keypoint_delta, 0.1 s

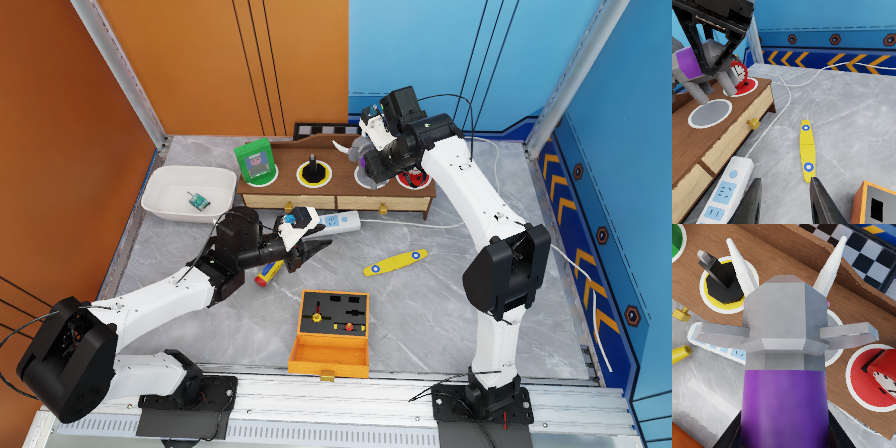R 81 671 575, -27 85 45, 86 1 51, 47. L -39 699 419, 87 27 41, 39 13 -91, 34. Camera 905, -1 84 54, 100 2 0

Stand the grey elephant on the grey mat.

R487497515577494557502491498 L499500499498499504502500496
